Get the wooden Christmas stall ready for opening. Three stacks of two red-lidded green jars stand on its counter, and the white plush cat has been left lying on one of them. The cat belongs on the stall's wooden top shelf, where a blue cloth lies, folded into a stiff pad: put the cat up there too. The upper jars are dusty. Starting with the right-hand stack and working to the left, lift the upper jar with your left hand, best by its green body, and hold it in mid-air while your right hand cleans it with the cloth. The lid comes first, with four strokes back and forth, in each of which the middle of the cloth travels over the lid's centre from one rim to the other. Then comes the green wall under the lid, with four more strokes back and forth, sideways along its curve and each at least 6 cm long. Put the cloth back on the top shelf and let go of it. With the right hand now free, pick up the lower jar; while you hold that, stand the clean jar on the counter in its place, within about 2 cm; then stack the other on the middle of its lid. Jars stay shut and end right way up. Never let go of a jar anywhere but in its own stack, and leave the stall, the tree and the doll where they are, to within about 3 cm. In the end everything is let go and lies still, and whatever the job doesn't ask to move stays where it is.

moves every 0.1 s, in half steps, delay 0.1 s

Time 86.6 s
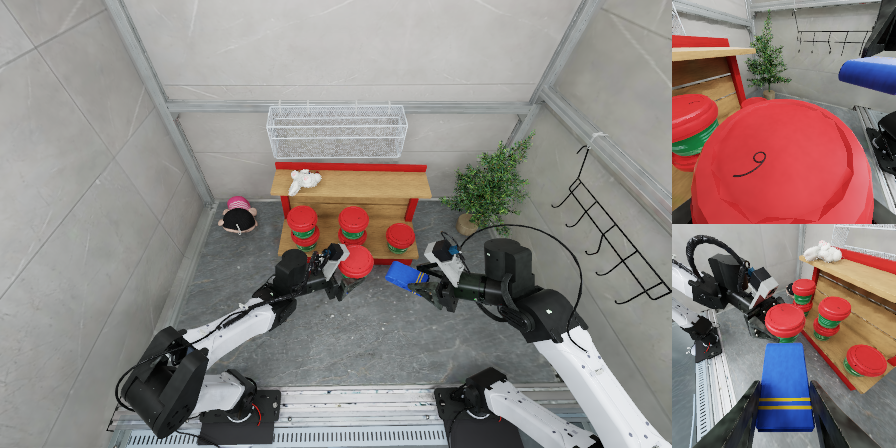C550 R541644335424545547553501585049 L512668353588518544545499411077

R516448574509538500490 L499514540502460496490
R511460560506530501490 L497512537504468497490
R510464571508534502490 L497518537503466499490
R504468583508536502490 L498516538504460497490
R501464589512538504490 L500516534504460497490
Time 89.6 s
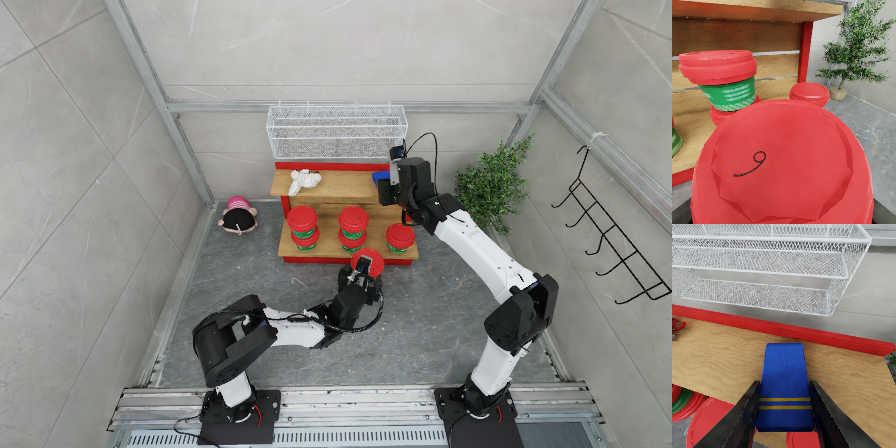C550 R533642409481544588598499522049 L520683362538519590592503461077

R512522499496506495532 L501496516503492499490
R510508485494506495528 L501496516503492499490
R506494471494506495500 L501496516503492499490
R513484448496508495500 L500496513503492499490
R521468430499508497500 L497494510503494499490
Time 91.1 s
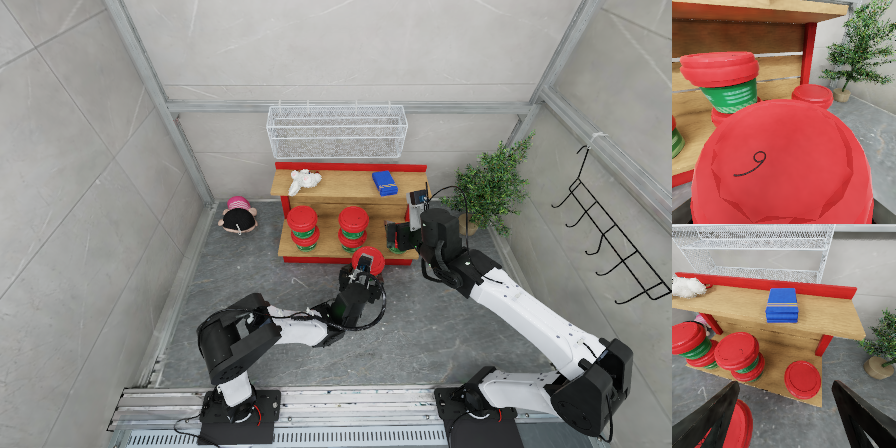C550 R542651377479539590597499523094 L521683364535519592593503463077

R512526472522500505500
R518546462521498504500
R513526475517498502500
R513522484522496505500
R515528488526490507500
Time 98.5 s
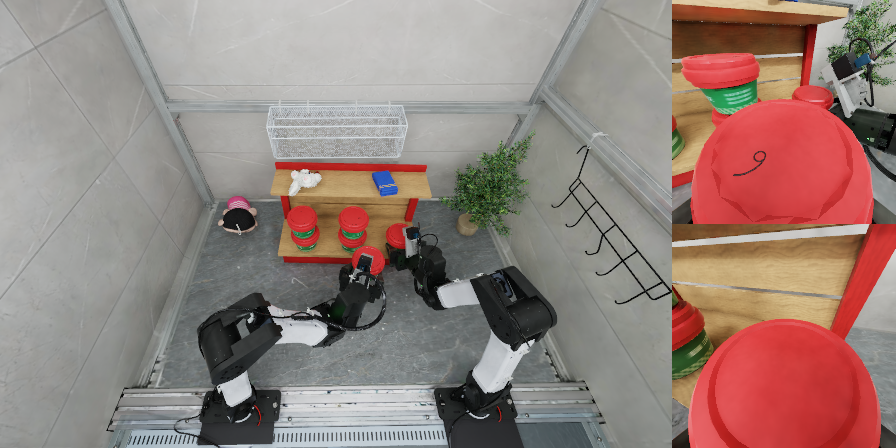C550 R549697395469528591595500532075 L521683364535518592593503464077

R527412435520502506490 L504502502
R528422424518500505490 L508504506
R526438432516500504490 L510504507499500502490
R524454432508496502490 L524508519498500504490
R525462430502492501490 L538510531
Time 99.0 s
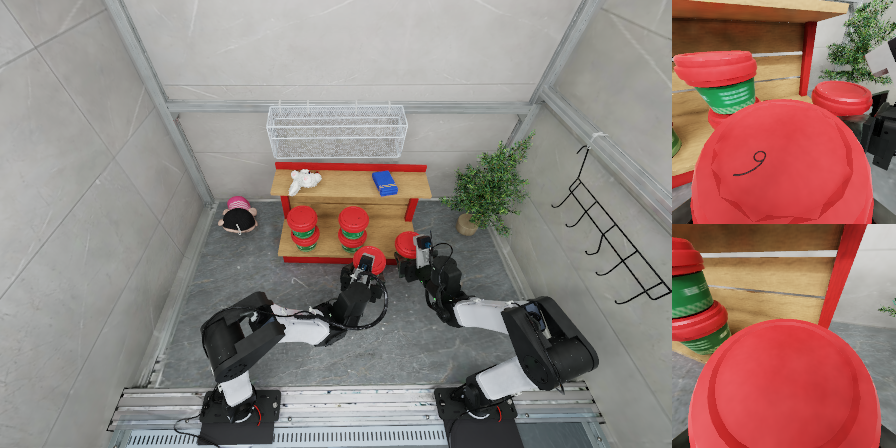C550 R554692382469529591595500532075 L522683365535518592593503464077

R524464432500490500490 L541516537495500504490
R528446438502490501490 L548522543495500506490
R531434444502488501490 L552522547494500508490
R533432450502490501490 L555520547495500506490
R535426455506492501490 L555520547495502506490
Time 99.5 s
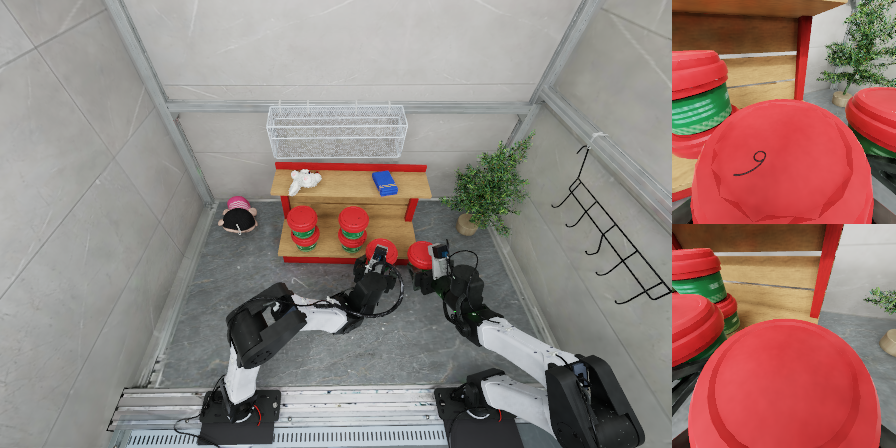C550 R563686368468534588594502534075 L534685374534519592594503465077

R531420462511492501490 L553520546495504506490
R531410471515494501490 L550520546495506506490
R529398488524498501490 L546520558496506507490
R522398498529500501490 L540520562496506507490
R512410504529500501490 L529518553496506507490
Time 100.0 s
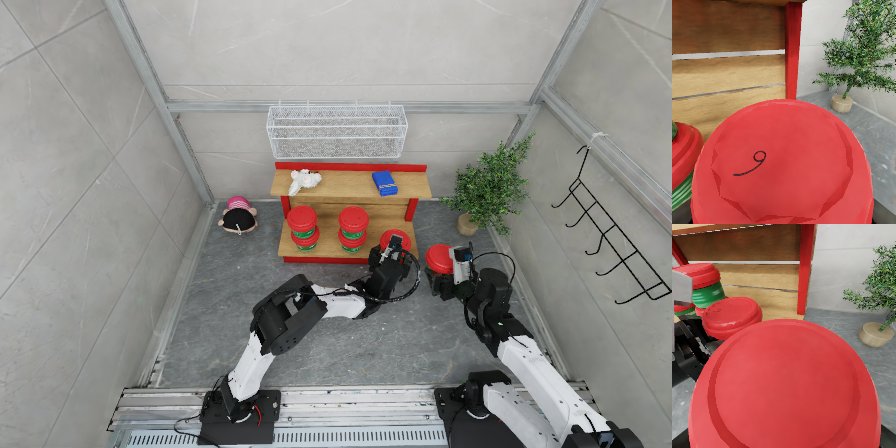C550 R571680362469536588595504532075 L544686383534519592593503464077

R503424506527498500490 L522518545495504504490
R496426507527496500490 L519514537496504503490
R495426509527496500490 L521510533
R495424509527496500490 L518510530500504500490
R495424509527496500490 L509508521
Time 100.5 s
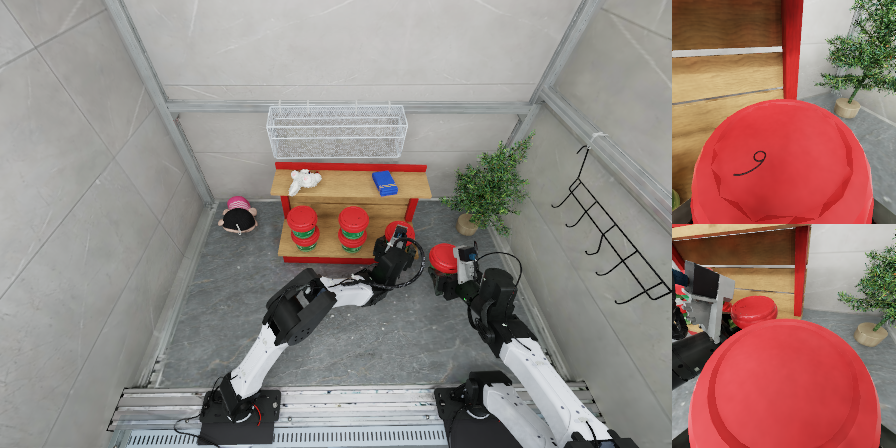C550 R572679361470536588595504531075 L548688393534519592593503464077

R495424509528496499490 L508510515
R495422509530496500490 L509510514501502498490
R496422512530496500490 L512508515
R496420512530496500490 L510506514503502495490
R496420512530498500490 L506506510
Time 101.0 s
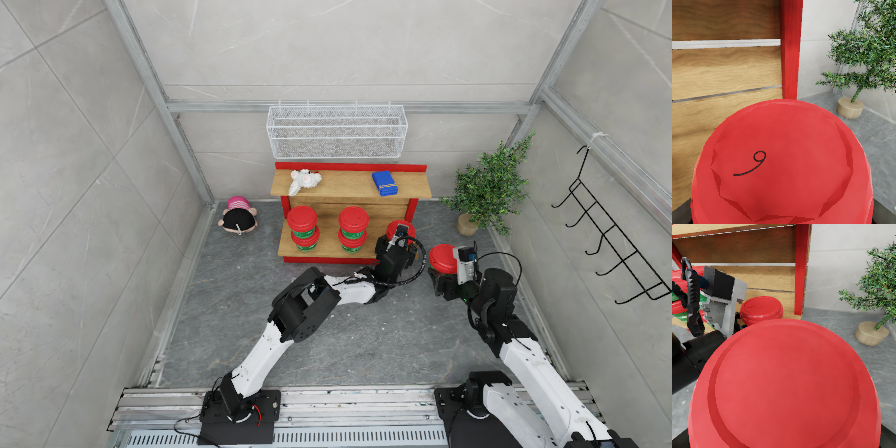C550 R572680361470537588595504531075 L550691395534519592593504465077

R494420511530498500490 L505506507500502496490
R496420512530498500490 L503500506
R499420511530498500490 L504494505
R499420511530498500490 L503492504
R499422511530498500490 L503492504
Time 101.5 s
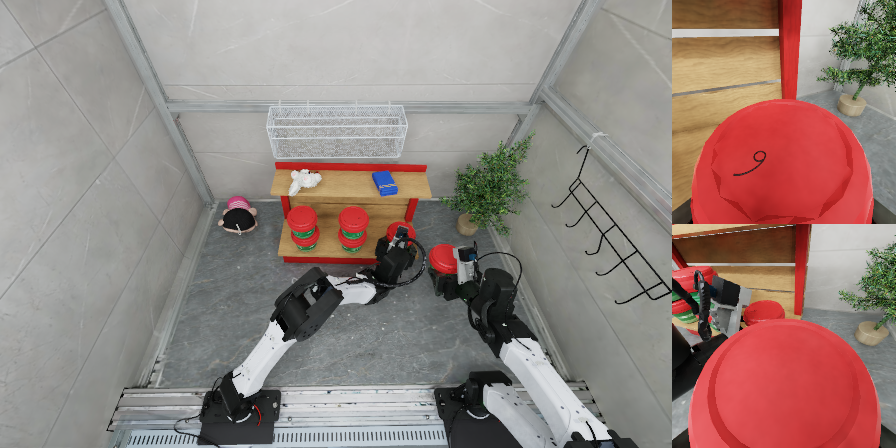C550 R572680361470537588595504531075 L550693396534520592593504465077

R496420512530498500490 L503492504
R496420512530498500490 L503492504
R496420512530498500490 L503492504
R499422511530498500490 L503492504
R499422511530498500490 L502492505
R497426510527498500490 L503494504
R495434509525498500490 L501496503
R495438509524498501490
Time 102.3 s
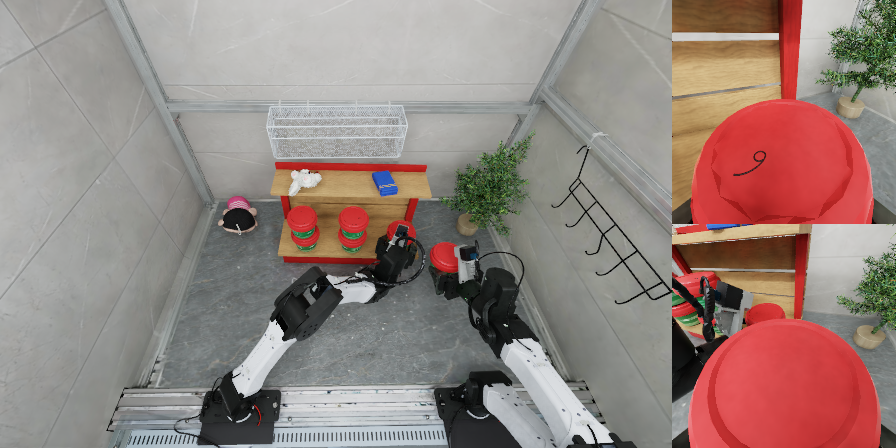C550 R572677361470535589595504531075 L551692396535519592593503464077

R497440510522498500490
R499440511522498500490
R497440510522498500490
R497442510522498500490
R495444509522498500490
R497444510522498500490
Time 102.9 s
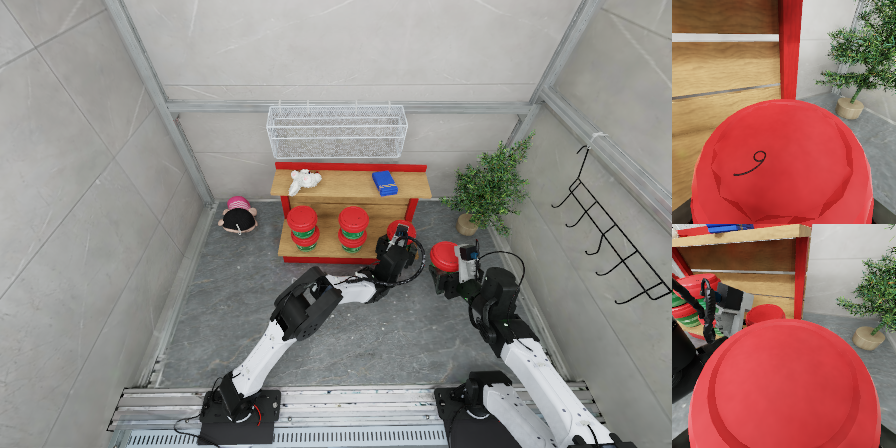C550 R572677361470534589595504531075 L551692397535518592593502464077

R497444510522498500490
R498444508522498500490
R495444509522498500490
R495444509522498500490
R497444510522498500490
R500444509522498500490
R498444508522498500490
R495444509522498500490
R495444509522498500490 L499508497
R497444510522498500490 L498518495
R500444509522498500490 L497538489499500506490
R498444508522498500490 L494556486494500511490
R495444509522498500490 L491576482491500518490
R495444509522498500490 L491588479486500522490
R497444510522498500490 L490580481486500522519
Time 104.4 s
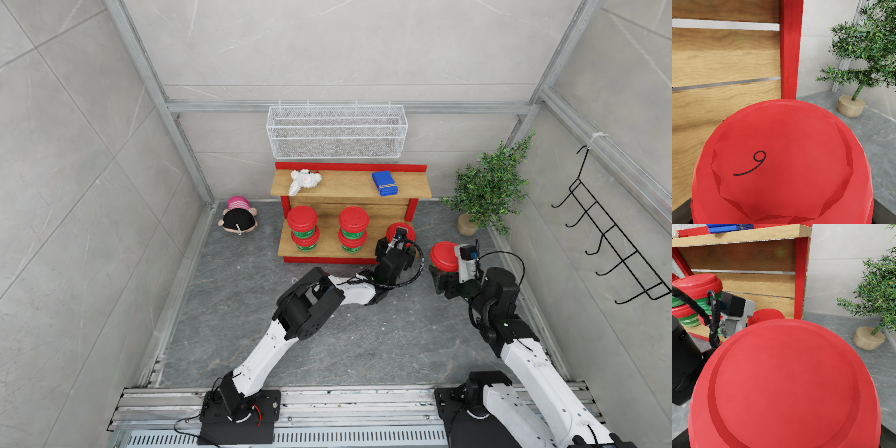C550 R572677361470534589595504531075 L551695396535518592593502464077

R500444509522498500490 L485584481485500524519
R498444508522498500490 L484582483485500524517
R495444509522498500490 L485584481485500524500
R495444509522498500490 L483564468487498520500
R497444510522498500490 L481544454489498517500
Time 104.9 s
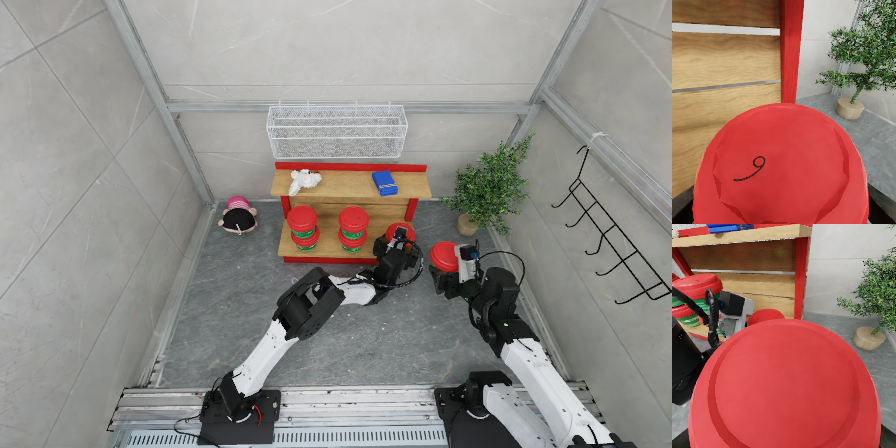C550 R572677361470534589595504531075 L551694397535516592593501464094

R500444509522498500490 L468536431490496515500
R498444508522498500490 L460518412492496511500
R495444509522498500490 L465514421492496511500
R493440519524502501490 L461502423494498511500
R491436529526506502490 L454496424495498509500
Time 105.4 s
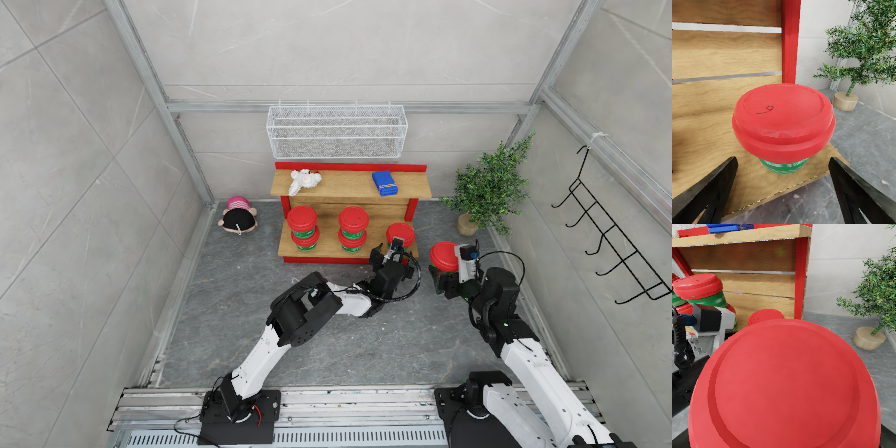C550 R572677361470534589595504531075 L547694386535517592593501464094

R493434535528508503490 L447504425494500512500
R479418548531508505490 L437500435494500512500
R469402556537508508490 L426500448494502512500
R461392561541506508490 L417504456493502514500
R456392563542506511490 L413506459492502516500
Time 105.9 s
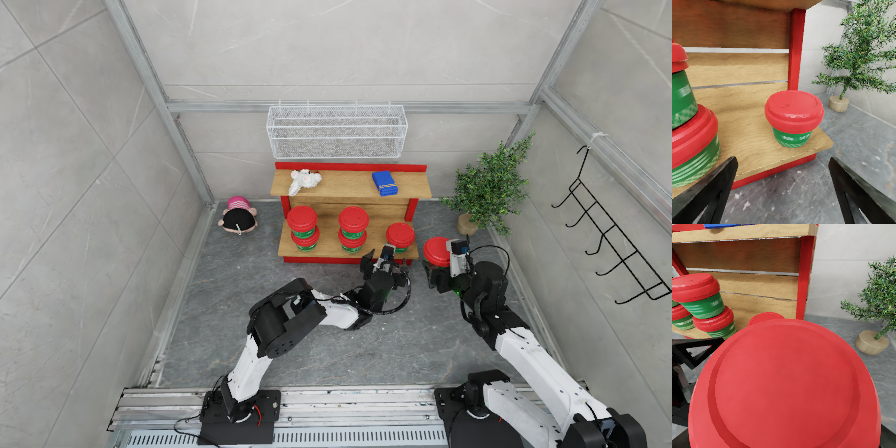C550 R567677367471534589595501531075 L537687376536514592593499464094

R453398564539504511490 L412508461488504519500
R447402563535502511490 L408514461487504520500
R449408564533500510490 L409518459486504522500
R455414565530500511490 L408528456485504524500
R460420565530500511490 L410540455483506527500
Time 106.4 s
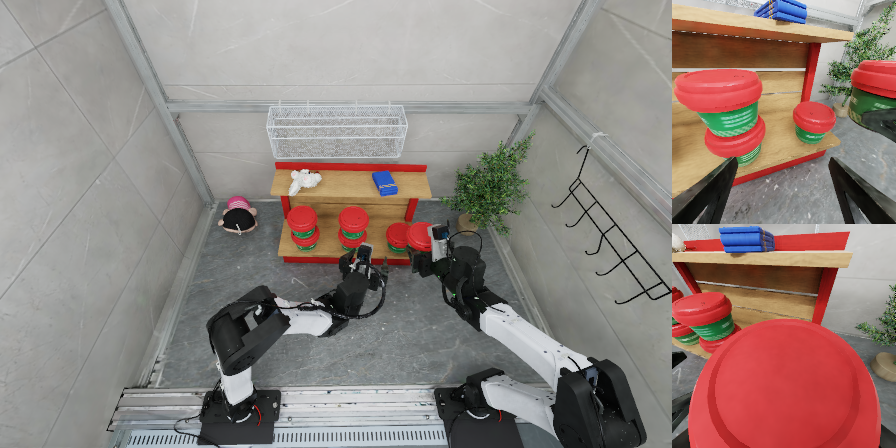C550 R557672377468529590594499533075 L521678371536511593593497464094

R466432566526502511490 L410540455483506527500
R468436567524502510490 L412538456483506527500
R473438565523502512490 L418538457483504527500
R483436545523504512490 L443552466482504527500
R487446538523504512490 L456554472483504525500
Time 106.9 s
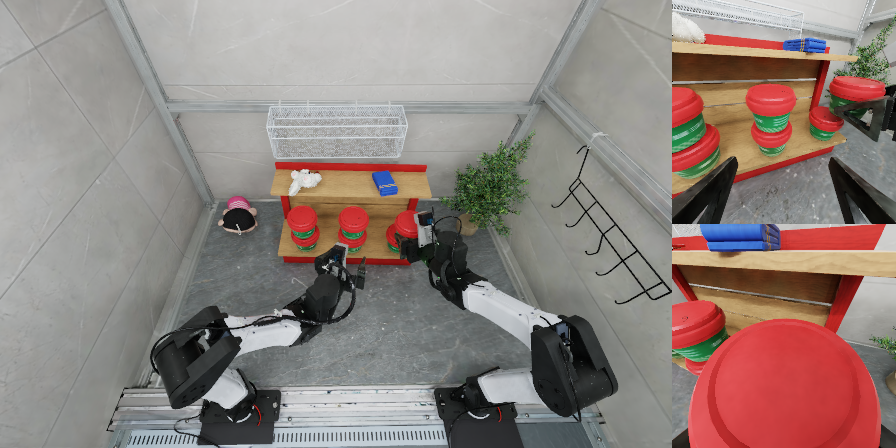C550 R550673389468529590594499534075 L504669365535509593593495465094

R490454537522504509490 L462560478485502524500
R488460541520502508490 L459556479486500522500
R490454533520502508490 L467554481486502522500
R495452522520502510490 L480558483486502522500
R498448517520502508490 L486566484483504525500
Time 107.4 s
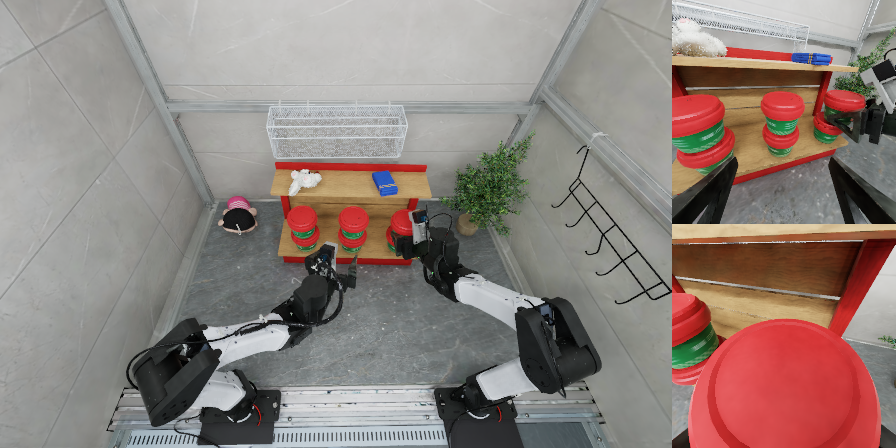C550 R549678393468531590594499534075 L500666364535507593594494465094

R499450515519502507490 L490574484483504525500
R499456515516502508490 L490572484483502525500
R499462515514502507490 L490572486483502525500
R499468515514502507490 L488570485483502525500
R500474513512502506490 L490570486483502525500
